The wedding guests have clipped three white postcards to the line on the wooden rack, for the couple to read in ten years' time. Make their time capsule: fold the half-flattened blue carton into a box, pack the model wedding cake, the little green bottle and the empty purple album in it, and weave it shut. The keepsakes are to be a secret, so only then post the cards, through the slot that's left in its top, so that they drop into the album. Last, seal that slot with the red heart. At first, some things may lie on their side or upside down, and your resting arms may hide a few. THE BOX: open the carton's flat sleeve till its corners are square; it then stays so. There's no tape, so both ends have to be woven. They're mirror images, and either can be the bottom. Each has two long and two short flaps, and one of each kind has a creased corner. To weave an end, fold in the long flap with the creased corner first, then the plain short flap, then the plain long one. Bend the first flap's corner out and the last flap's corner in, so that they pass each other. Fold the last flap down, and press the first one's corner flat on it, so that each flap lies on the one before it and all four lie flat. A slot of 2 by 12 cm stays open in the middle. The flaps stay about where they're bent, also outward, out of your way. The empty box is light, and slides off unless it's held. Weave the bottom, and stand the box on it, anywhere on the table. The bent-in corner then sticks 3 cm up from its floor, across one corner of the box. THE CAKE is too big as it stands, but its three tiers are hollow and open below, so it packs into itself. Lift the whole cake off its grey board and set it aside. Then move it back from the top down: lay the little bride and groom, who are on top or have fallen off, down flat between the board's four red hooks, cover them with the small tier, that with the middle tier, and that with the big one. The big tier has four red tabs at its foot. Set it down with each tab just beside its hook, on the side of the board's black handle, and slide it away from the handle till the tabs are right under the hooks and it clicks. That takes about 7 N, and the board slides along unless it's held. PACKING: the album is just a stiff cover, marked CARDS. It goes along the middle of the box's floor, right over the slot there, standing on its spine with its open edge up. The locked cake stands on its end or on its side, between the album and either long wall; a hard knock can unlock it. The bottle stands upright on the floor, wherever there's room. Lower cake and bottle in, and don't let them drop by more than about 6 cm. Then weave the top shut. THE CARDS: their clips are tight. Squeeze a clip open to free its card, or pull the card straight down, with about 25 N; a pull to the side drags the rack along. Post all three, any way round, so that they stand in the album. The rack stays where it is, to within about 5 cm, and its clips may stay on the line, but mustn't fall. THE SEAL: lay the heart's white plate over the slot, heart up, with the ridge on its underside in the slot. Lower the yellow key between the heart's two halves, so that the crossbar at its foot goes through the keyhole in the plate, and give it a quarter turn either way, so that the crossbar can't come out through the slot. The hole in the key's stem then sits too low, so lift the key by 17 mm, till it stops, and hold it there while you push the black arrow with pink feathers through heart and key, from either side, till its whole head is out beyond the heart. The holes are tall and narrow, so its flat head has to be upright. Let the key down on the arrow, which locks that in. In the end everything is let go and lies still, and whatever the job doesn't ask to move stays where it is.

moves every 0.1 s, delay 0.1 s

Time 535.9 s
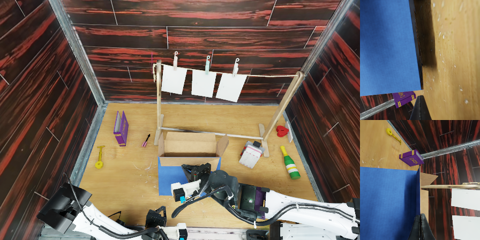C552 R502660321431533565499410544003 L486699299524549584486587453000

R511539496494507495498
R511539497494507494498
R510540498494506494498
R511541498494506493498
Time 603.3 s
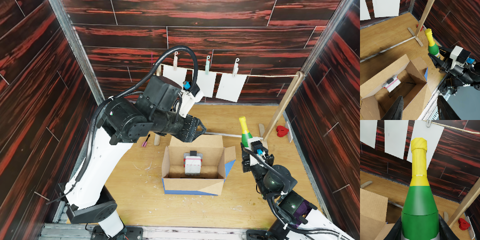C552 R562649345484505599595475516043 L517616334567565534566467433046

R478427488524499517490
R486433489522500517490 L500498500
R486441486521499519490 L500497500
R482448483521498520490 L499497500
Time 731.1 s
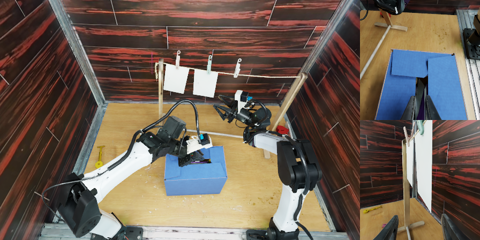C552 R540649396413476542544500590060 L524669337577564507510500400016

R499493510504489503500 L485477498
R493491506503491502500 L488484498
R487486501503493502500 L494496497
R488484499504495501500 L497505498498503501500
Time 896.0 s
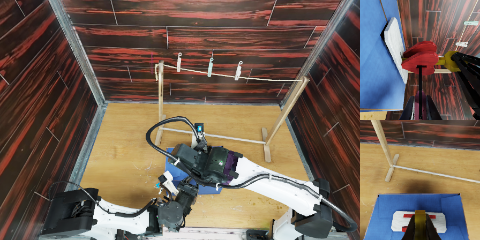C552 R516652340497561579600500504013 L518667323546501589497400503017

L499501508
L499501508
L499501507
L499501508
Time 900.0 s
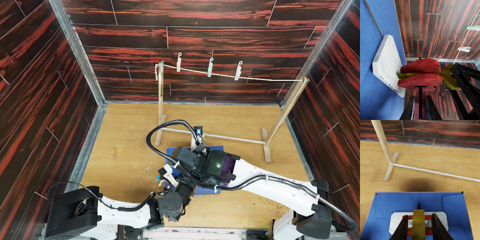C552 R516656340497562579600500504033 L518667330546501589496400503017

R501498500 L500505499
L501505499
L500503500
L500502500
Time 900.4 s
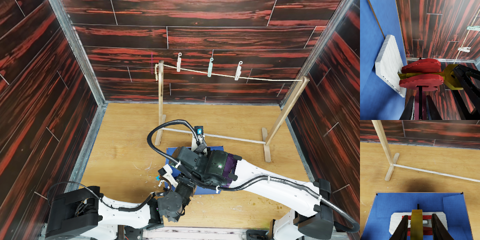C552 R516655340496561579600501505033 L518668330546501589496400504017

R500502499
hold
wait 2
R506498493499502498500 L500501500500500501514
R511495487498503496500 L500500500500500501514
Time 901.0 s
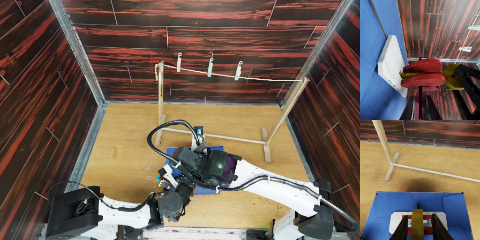C552 R516656340496561579600500505033 L518668330546502589497400504019

R512487478499503496500 L500500500500500500514
R509478472500503498500
R502477476501502500500 L494503494500497503500
R497480484502501501500 L487505489499495505500
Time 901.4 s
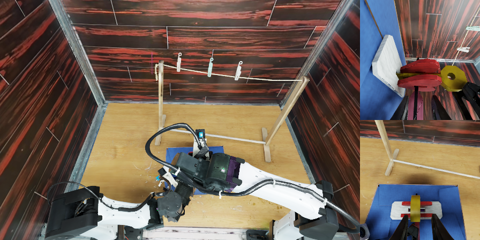C552 R517650332495563577600501506033 L517667329546501589496400503032

R498491494503502499500 L484501482499496504500
R499499499503502497500 L483495480500497502500
R499503501502502496500 L486491482
R499502502502502496500 L489492486500498499500
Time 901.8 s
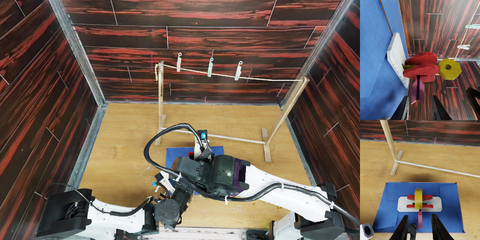C552 R516647330493563577600503506033 L514667323546502589498400504032

R499502502502502497500 L490494489
R498501502502502497500 L491495491
R499500502502501498500 L492495492
L493496493501498500500
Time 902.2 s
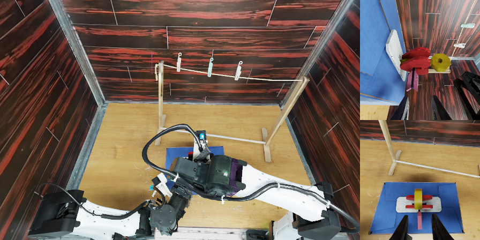C552 R516648330496563578600501505033 L513665319546503589499400504032

L493495494501499499500
L493495493
L493494495
L495495497
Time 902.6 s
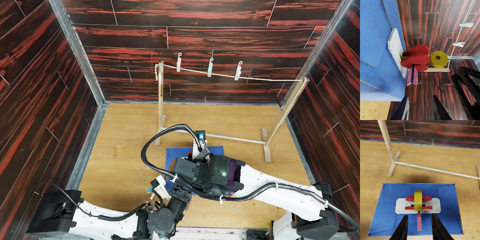C552 R516648330496562579600500505033 L512664316547502588498400503032

L495497500
L496497500
L496497500
L497497500
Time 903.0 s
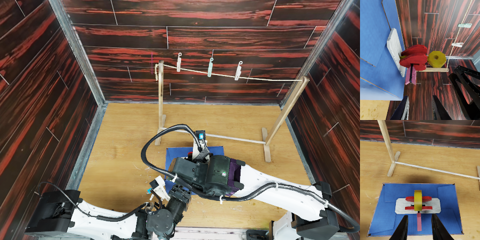C552 R516648330496562579600500505033 L512664316546502589498400503032

L497498500
hold
hold
hold
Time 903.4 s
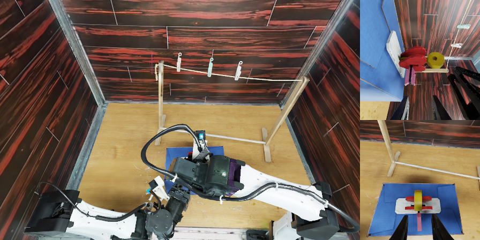C552 R516648330496562579600500505033 L511664316545502589498400503032

hold
hold
hold
hold
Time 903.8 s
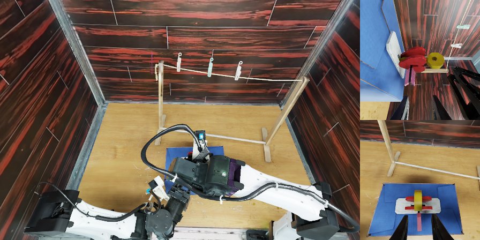C552 R516648330496562579600500505033 L511664316545502589498400503032

hold
hold
hold
hold
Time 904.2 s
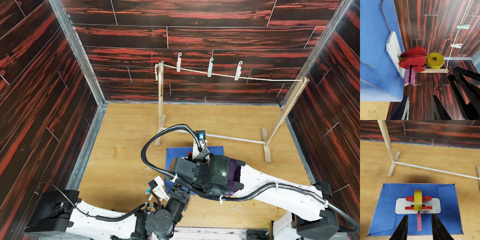C552 R516648330496562579600500505033 L511664316545501589498400503032

hold
hold
hold
hold
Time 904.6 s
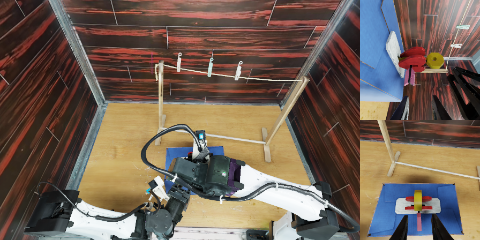C552 R516648330496562579600500505033 L511664316545501589498400503032

done
